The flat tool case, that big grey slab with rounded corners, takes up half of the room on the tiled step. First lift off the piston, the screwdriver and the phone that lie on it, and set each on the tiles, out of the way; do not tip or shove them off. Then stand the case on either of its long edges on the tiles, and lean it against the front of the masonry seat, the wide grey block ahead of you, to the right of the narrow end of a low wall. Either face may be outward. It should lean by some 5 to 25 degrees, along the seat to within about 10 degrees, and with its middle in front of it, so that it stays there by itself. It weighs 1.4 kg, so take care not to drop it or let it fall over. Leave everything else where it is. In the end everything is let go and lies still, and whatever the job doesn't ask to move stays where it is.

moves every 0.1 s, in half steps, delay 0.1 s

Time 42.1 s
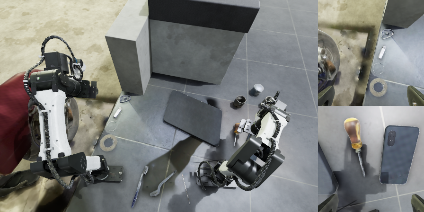C558 R601695332507599508587498451093 L417643366502586550600501494094

R419522494495510506500
R405522496496508505500
R428518496496508505500
R432520491496512505500
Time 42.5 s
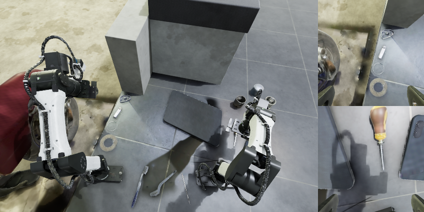C558 R588695334505599511588500453093 L417643366502586550600501494094

R427524490495512504500
R410526493496510502500
R436522492494510501500
R443520492494516498500
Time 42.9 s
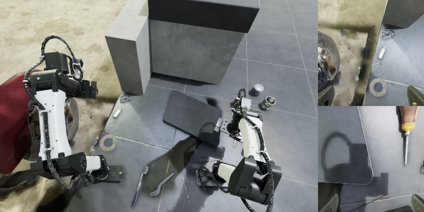C558 R575696336503599512589503455093 L417643366502586550600501494094

R442522494495516496500
R425524496496512495500
R448522493496512495500
R453520500499516494500
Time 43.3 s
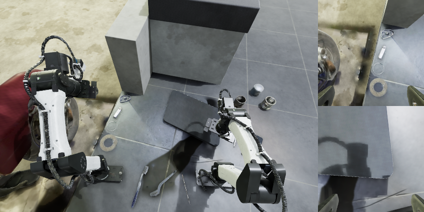C558 R563697336502599511590503456093 L417643366502586550600501494094

R449522502500516493500
R431524506500512493500
R449526504498514493500
R453524510499516492500
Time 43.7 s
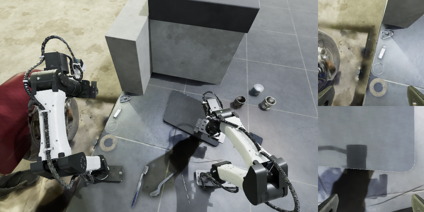C558 R551699336503599512590503456093 L417643366502586550600501494094

R446520515502516491500
R428516519504512491500
R446510522506512495500
R448514529509514494500
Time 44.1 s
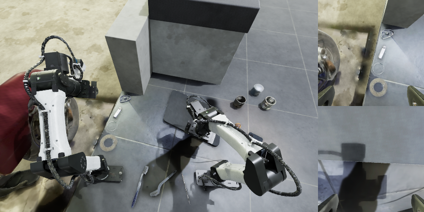C558 R541701336505599511589501455093 L417643366502586550600501494094

R444524528509512494500
R437530528508508493500
R450544527508508493500
R471548528508510496500
